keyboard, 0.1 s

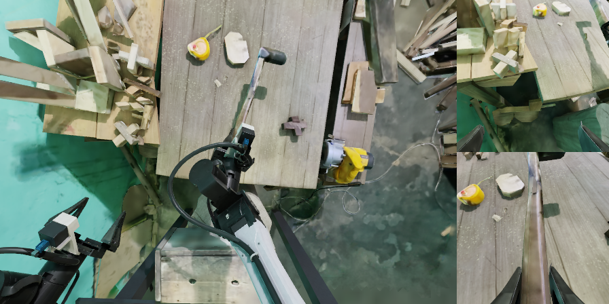R 0 534 23, 16 58 80, 94 16 -31, 26. L -316 434 -158, 27 62 74, 94 0 -35, 92. Camera 500, -4 100 -5, 100 4 0

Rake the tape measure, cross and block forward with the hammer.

R> a6 f2 w13 i1 q3 x26
